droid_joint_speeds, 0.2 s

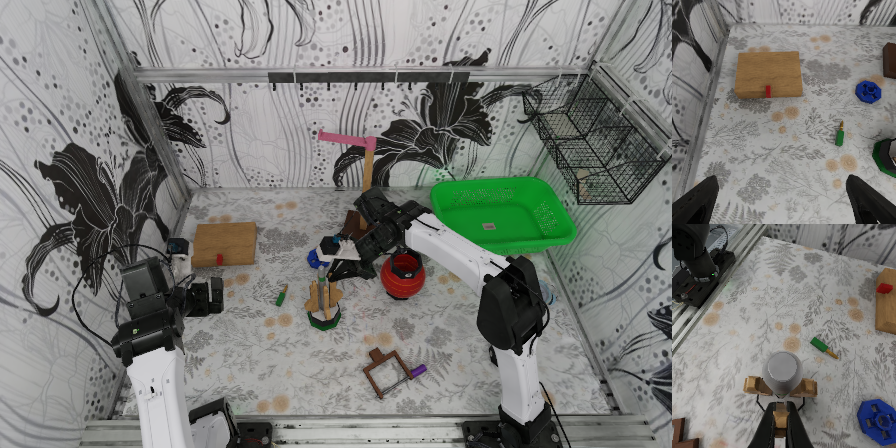R joints 36 118 107 -57 -47 -61, 300 73 185, -24 73 -64, 95 31 0, 10. L joints 22 48 54 -51 17 15, 245 357 240, 74 0 -67, 0 -100 0, 91. Camera -143 68 919, 63 0 -78, -1 -100 0

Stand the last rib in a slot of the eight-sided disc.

[0.00, -0.02, -0.02, 0.00, -0.01, 0.00, 1.00, 0.00, 0.00, 0.00, 0.00, 0.00, 0.00, 0.01]
